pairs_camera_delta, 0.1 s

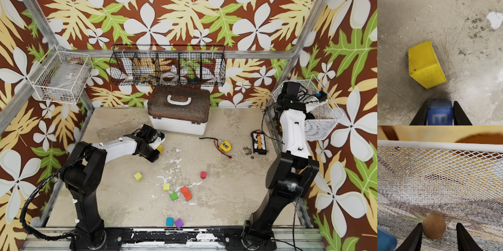R 506 -33 789, 86 16 49, 21 76 -62, 44. L -179 160 988, 20 38 90, 80 47 -37, 29. Camera 898, 0 -62 -78

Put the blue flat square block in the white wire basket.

R: position x=-1 y=-1 z=+0 grip=+1 | L: position x=-1 y=+2 z=-2 rotation rx=-0.4 ry=-0.2 rz=+0.0 grip=-29
